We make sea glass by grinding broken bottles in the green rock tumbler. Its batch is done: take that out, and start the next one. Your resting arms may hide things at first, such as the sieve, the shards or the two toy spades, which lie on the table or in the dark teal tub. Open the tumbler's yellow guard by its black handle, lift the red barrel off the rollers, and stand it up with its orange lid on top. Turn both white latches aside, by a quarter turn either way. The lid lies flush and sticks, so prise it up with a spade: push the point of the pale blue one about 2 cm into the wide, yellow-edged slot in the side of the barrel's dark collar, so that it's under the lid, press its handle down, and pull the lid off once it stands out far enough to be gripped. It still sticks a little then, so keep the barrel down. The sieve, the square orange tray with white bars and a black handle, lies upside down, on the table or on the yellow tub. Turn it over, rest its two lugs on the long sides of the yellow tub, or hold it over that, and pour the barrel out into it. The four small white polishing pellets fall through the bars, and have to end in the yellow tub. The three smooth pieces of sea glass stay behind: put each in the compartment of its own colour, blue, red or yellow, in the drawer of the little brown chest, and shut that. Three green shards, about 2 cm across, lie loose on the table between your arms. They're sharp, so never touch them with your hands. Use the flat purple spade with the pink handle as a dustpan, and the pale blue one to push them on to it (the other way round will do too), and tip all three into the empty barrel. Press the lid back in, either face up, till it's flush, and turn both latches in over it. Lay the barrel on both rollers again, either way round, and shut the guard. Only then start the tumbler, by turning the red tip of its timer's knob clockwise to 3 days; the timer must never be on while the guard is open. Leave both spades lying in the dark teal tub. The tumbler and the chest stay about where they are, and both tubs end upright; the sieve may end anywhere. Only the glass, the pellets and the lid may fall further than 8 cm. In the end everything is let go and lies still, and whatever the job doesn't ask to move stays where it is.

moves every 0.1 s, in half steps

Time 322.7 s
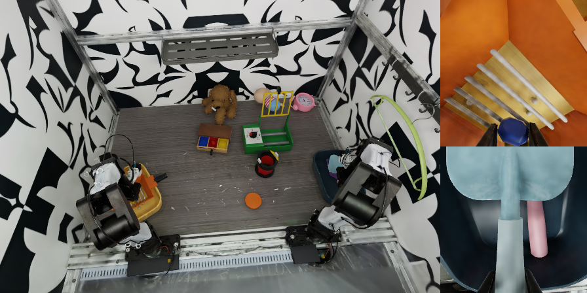C557 R622717344500600495600500493023 L410723334499600500598501480026

R507544515504502496490 L500500500500500500494
R509532519506502494490 L500500500500500500494
R509524517506502494490 L500500500500500500495
R507522515506502496490 L500500500500500500495
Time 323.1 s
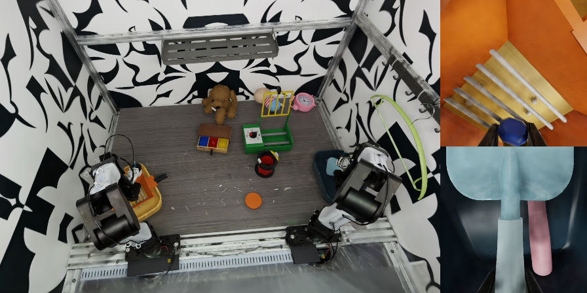C557 R623723344501600496600499493023 L410723334499600500598501480024

R503514512 L500500500500500500507
R503506510
R501500508
R502500506
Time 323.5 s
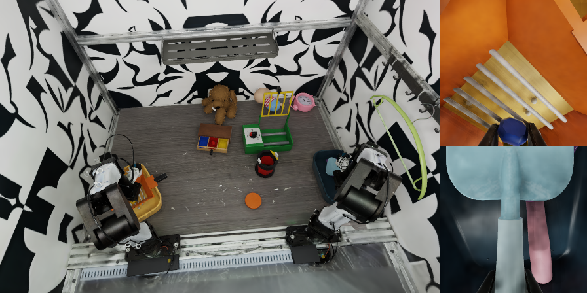C557 R624724345501600497600499493023 L410723334499600500598501480024

R500500504500502498518
R500500504500502498518
R500500502500502498516
hold
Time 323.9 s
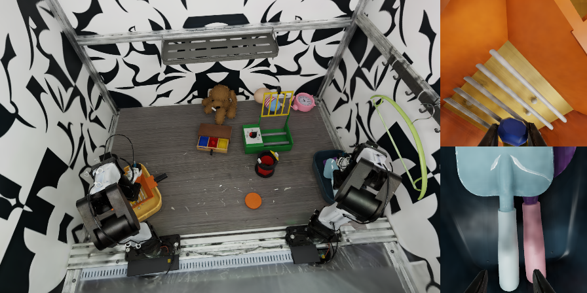C557 R624724346502600498600498492040 L410723334499600500598501480024

hold
hold
R498472498
R498444500
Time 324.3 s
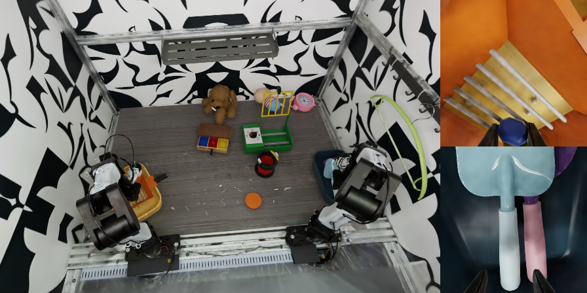C557 R623723345501600497600499492040 L410723334499600500598501480024

R498416500
R502394502
R498412496
R471426484496498502508
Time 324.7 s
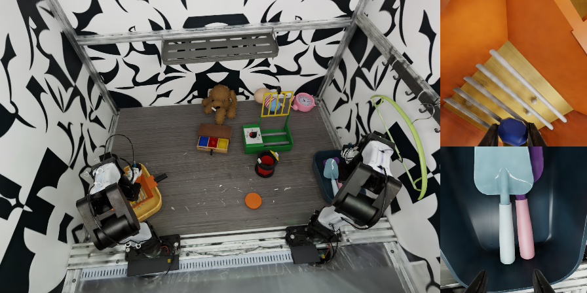C557 R624711348503600500600497492042 L410723334499600500598501480024

R445434478494498504508
R437436480
R431442483498500502510
R425456481500500502510
